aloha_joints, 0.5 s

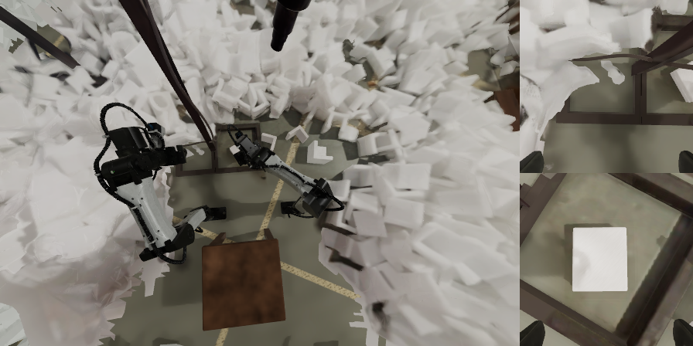R joints 44 97 76 -39 7 12, 317 20 150, 44 26 -86, 50 -86 0, 93. L joints 14 77 98 -84 6 10, 275 308 316, 46 -1 -89, 3 -100 2, 94. Camera 65 -6 894, 17 -5 -98, -8 -100 4
[0.240, 1.348, 1.712, -1.465, 0.113, 0.181, 1.00, 0.770, 1.692, 1.319, -0.672, 0.122, 0.213, 0.99]

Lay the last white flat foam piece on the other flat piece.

[0.240, 1.348, 1.712, -1.465, 0.113, 0.181, 1.00, 0.767, 1.695, 1.320, -0.664, 0.121, 0.214, 1.00]
